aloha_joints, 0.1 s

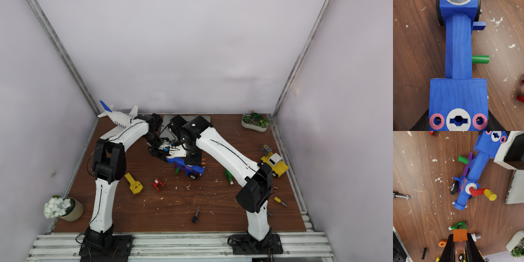R joints 44 111 117 -89 5 -44, 279 -46 217, 16 2 -99, 99 -3 15, 13. L joints -19 134 113 -75 31 98, 385 83 68, -21 -47 -86, -91 42 0, 52. Camera -120 -53 896, 63 -1 -78, -1 -100 1
[-0.331, 2.331, 1.981, -1.303, 0.533, 1.707, 0.55, 0.773, 1.931, 2.037, -1.558, 0.084, -0.761, 0.14]

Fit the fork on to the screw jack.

[-0.331, 2.331, 1.981, -1.303, 0.533, 1.707, 0.40, 0.822, 1.950, 2.070, -1.563, 0.133, -0.958, 0.00]
